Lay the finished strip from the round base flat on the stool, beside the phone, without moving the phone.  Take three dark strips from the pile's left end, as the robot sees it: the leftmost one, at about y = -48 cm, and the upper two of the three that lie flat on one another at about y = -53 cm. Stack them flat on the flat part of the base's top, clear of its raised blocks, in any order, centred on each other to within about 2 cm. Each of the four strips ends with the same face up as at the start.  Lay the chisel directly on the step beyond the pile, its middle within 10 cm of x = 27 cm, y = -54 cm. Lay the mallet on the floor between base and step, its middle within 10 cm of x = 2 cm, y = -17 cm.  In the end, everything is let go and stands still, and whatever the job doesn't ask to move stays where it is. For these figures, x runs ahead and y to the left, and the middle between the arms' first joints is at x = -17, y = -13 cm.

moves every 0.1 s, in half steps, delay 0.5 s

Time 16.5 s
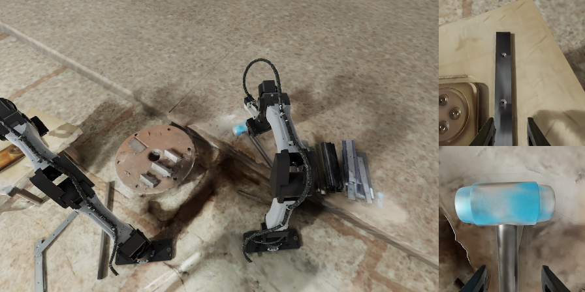C557 R531694396488595528589498545052 L322682386455576547571499571032

L492504497
L494510499
L496510501
L498510504
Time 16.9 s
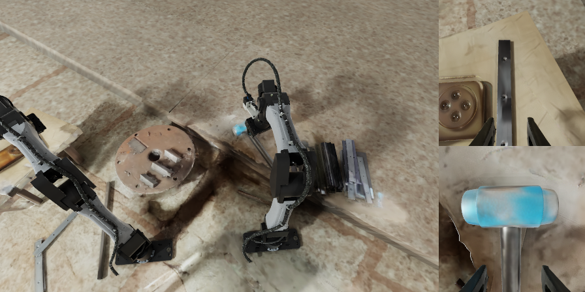C557 R530694396487595528589499546052 L324672384451572550571499571032

L498510504
L498510504
L498510504
L498510504
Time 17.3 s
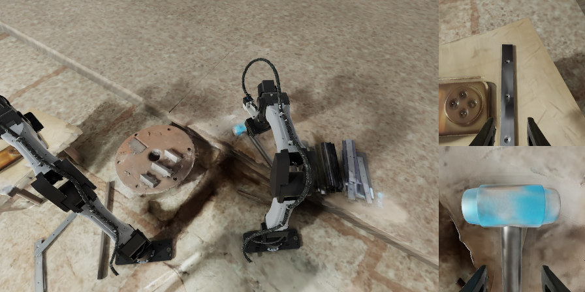C557 R530694396487595527589499546052 L324672383451571550570499571032

L498508504
L498508504
L498506502
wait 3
R500522498
R500544498
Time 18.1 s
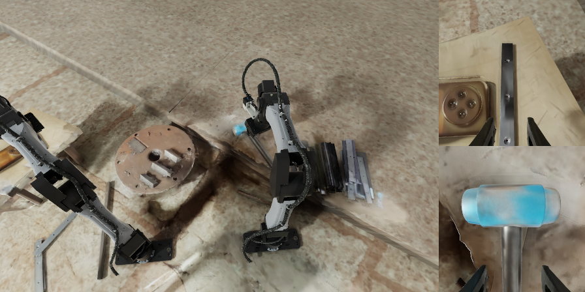C557 R530694396487595527589499546052 L324673384451572549570499571032

R499566496
R499574496500498498500
R498558504
R499542510508498499500
R500522512510500499500
R501510510508500499500
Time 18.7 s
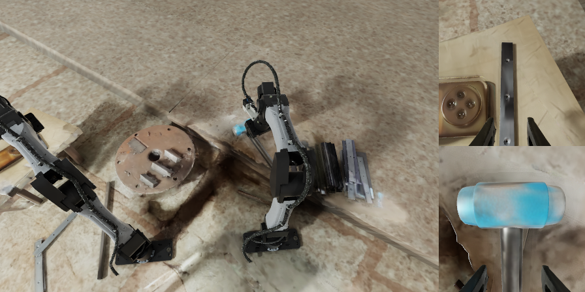C557 R530700395487596525589500546052 L324673384451572549570499571032

R501504506506500499460
R502502502504500499460
R502504498502500498467
R502504498502500498475
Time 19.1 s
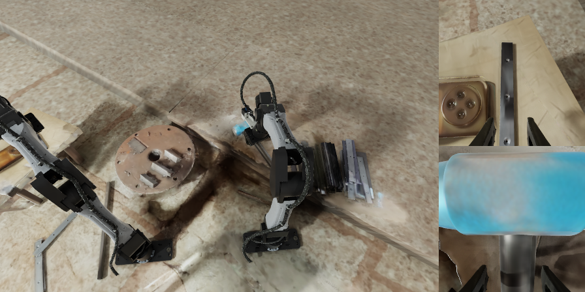C557 R529708394487596525589500547052 L324673384451572549570499571032

R502504498502500498475
R502504498502500498475
R502480498
R502458498
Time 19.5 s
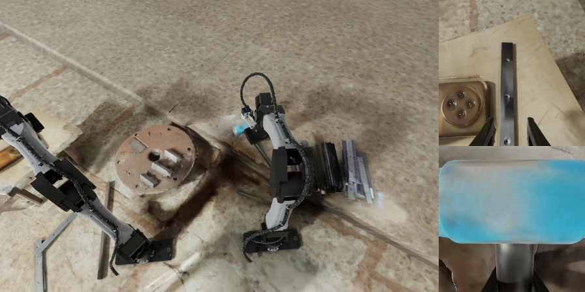C557 R529708395487596526589499547026 L324673384451572549570499571032

R502436498
R502412502
R499418508
R496426520512500503490
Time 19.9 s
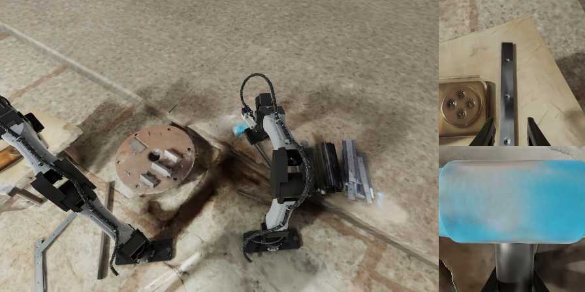C557 R529708395487595528588499547026 L324673384451572549570499571032

R495440524516500504490
R495446524516500504490
R495446528518498504490
R494446530518498504490
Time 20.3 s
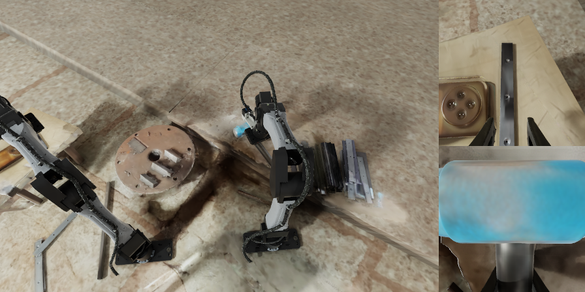C557 R530704392489597521589500546026 L324673384451572550570499571032

R492448529518500504490
R493460525516500504490
R494474513509498505490
R495486505505498505490
